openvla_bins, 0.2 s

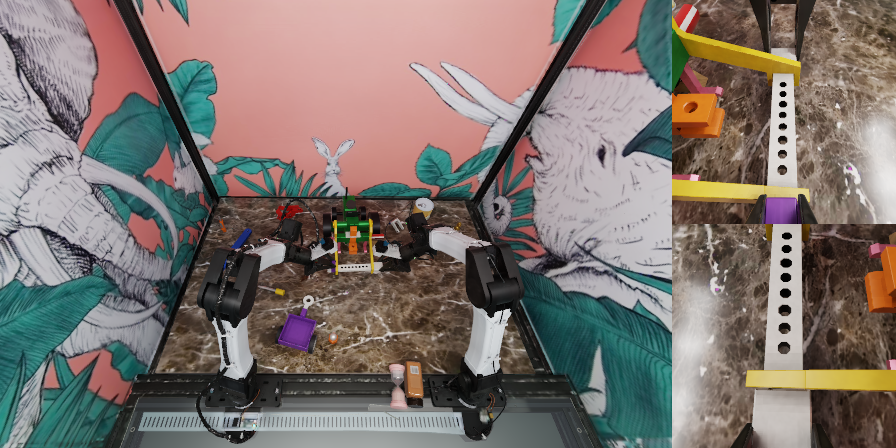R 160 146 953, -70 47 53, -5 -78 62, 30. L -13 135 924, 85 29 44, 5 79 -62, 15. Camera 880, 2 -63 -77

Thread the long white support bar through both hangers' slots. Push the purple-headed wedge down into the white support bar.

128 128 128 128 128 128 120 128 127 127 128 128 128 78
